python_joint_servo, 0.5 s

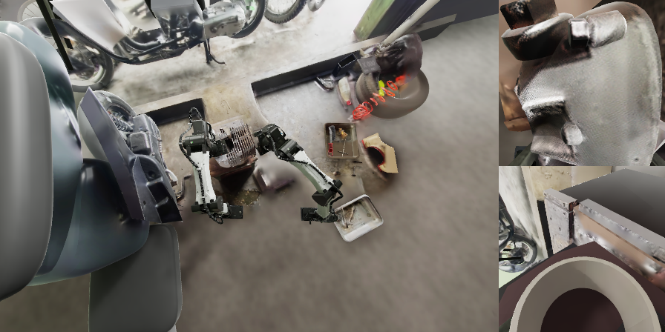R joints 45 121 124 -49 -6 105, 390 121 472, 42 56 -71, -69 -31 -65, 77. L joints 10 97 113 -96 13 -8, 312 305 496, 19 -19 -96, 27 -93 24, 76. Camera 73 141 1244, 22 1 -98, 3 -100 -1
right.servo_j([0.783, 2.111, 2.164, -0.850, -0.110, 1.841])
right.gripper.move(0.077)
left.servo_j([0.167, 1.699, 1.964, -1.682, 0.224, -0.143])
left.gripper.move(0.076)

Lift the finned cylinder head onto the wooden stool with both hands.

right.servo_j([0.785, 2.166, 2.300, -0.803, -0.096, 1.848])
right.gripper.move(0.036)
left.servo_j([0.226, 1.749, 2.057, -1.568, 0.330, -0.084])
left.gripper.move(0.039)
